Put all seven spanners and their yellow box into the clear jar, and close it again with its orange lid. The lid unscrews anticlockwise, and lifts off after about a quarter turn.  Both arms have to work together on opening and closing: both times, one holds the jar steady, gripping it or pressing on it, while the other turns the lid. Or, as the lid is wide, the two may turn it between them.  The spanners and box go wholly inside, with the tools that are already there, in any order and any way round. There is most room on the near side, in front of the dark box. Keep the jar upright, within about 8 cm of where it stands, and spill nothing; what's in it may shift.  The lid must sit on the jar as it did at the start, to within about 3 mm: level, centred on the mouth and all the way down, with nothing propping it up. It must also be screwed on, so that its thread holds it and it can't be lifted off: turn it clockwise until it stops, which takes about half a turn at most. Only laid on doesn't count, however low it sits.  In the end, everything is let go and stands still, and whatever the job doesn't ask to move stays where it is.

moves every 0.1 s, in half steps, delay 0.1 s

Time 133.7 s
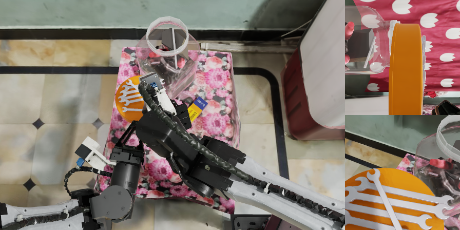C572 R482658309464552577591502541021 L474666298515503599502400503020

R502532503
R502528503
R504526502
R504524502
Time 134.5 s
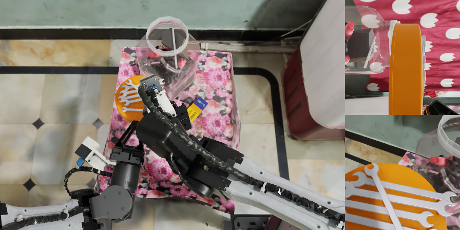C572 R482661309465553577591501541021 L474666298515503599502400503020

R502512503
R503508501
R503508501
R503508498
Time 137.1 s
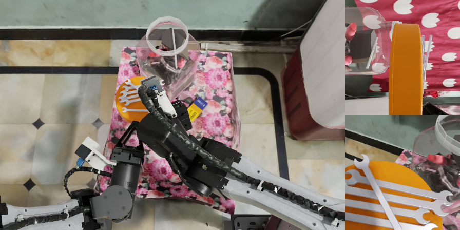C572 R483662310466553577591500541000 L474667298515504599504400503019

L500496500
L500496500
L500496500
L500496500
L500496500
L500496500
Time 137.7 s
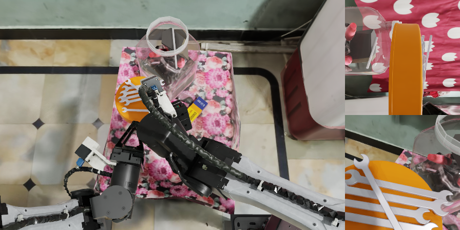C572 R483662310466553577591500540000 L474667298515504599504400503019

L500496500
L500496500
L500496500
hold
L500496500
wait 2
R498496501
R500494500
R500490500
R500486500
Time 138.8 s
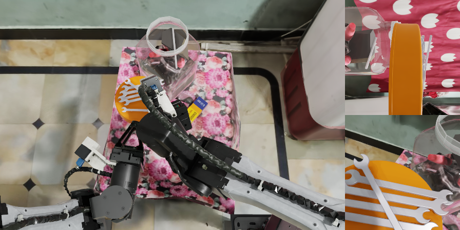C572 R483662310466553577591500541000 L474666298515503599503400503019

R500482500
R500480500
R500478500503498501526
R499474503504500502526
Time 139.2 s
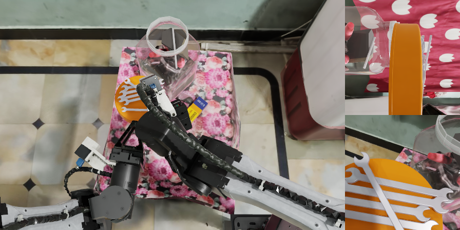C572 R483661309466555576591499541008 L474666298515503599501400503019

R499474503505500504518
R501472504505500504500 L503504501
R499474506506500505500 L503504501
R498474504506500505500 L503504501
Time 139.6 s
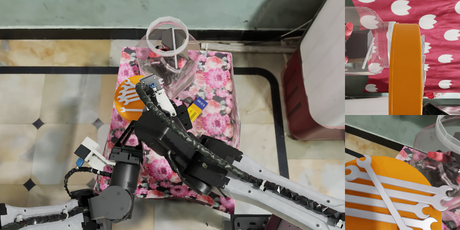C572 R483661309466556576591499541026 L474665298515502599501400502019

R498474504506500505500 L500506500
R498474504506500505500 L500506500
R498474504506500505500 L500506500
R498474504506500505500 L500506500
R498476504506500505500 L500506500
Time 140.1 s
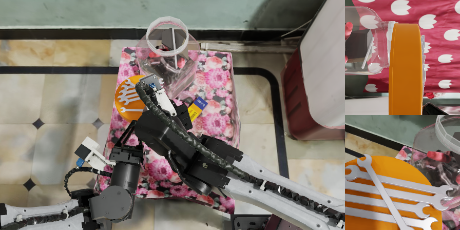C572 R483661309466556576591498541026 L474665298515502599500400502019

R496478505505500507500 L500506500
R496480505505500507500 L500508500
R496484505503502505500 L500508500
R496490505 L500508500
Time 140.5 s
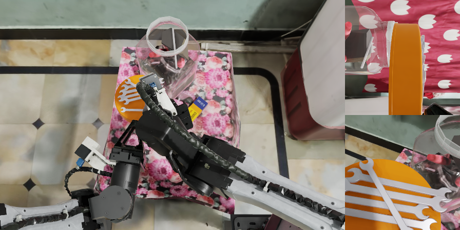C572 R483659309466555576591499542026 L474665298515502599500400502019

R496492505 L499508498
R498496504 L499508498
L499506498
L498506501
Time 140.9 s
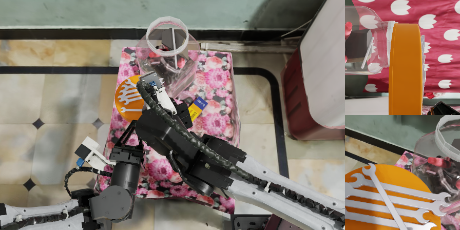C572 R483658310465554577591500542026 L474665298515503599501400502019

L498506501
L497504499
L499504498
L499504498
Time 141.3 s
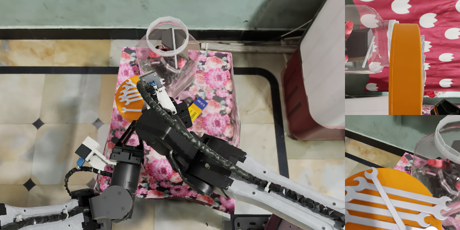C572 R483657310465553577591500541026 L475665298515503599501400503019

R500504500 L497504499
R500504500 L497504499
R501502509500498500500
R501500519500496500500
R502504518
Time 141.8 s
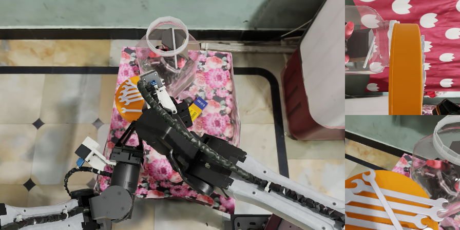C572 R484657311466553578592500540026 L474666298515503599502400503019

R498510511500496500500
R493516500500494500500
R493522497499494498500
R495530493498494497500
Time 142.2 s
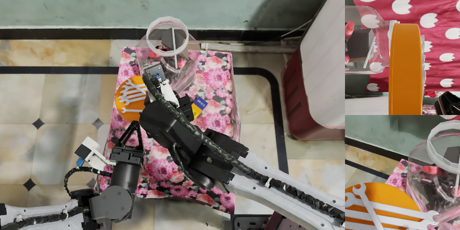C572 R484655314465550579592502539026 L474666298515503599502400503019

R500538493495494493500
R500542493495494493500
R500540493495494493500
R502540492494494492500
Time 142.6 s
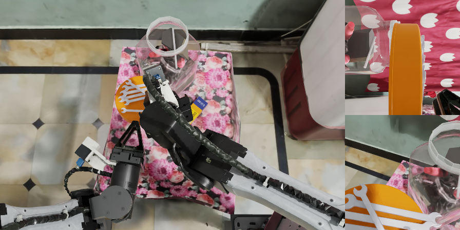C572 R483657314465550579592502539026 L474666298515503599502400503019

R503538491494494492500
R503536491494494492500
R503534491494494492500
R502532492495494493500
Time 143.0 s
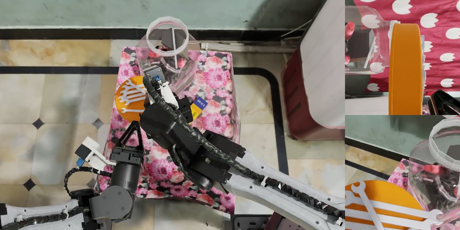C572 R484658314465551579592502539026 L474666298515503599502400503019

R502530492495494493500
R502530492495494493500
R502530492494494492500
R502524492495496493500
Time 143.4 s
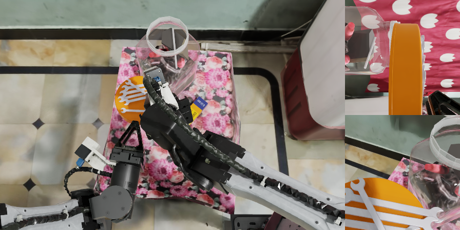C572 R484660313465552578591501540026 L474666298515503599502400503019

R501516494497496495500
R502508496
R502504499
hold
